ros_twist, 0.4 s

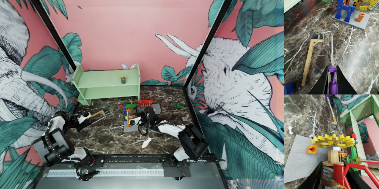R 288 -3 119, 41 76 -50, 71 8 70, 48. L 244 348 104, 40 -55 -74, -81 -58 -1, 17. Camera -106 -46 891, 63 -2 -77, -1 -100 2

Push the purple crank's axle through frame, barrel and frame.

right_twist: {linear: {x: 0.000, y: 0.000, z: 0.000}, angular: {x: 0.00, y: 0.00, z: 0.00}}
right_gripper: {position: 0.005}
left_twist: {linear: {x: 0.057, y: -0.102, z: 0.005}, angular: {x: -0.01, y: -0.03, z: -0.64}}
left_gripper: {position: 0.000}
